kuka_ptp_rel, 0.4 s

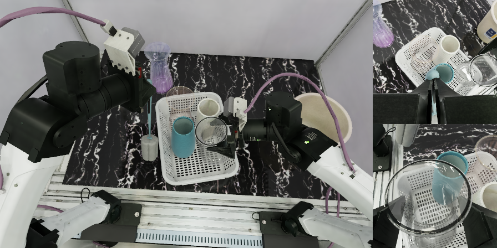R joints 36 69 57 -15 -45 -19, 205 -11 264, 8 95 -32, 100 -9 -1, 77. L joints -24 65 93 -53 12 -8, 257 151 404, 73 -55 -41, -51 -83 20, 1. Camera -38 57 810, 45 1 -89, 6 -100 2

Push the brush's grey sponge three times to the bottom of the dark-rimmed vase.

R: PTP_REL {A1 -0.09, A2 0.01, A3 -0.09, A4 0.09, A5 -0.07, A6 -0.05}
R: GRIP(36.1)
L: PTP_REL {A1 6.84, A2 3.21, A3 -3.02, A4 -4.44, A5 2.75, A6 2.84}
L: GRIP(0.0)
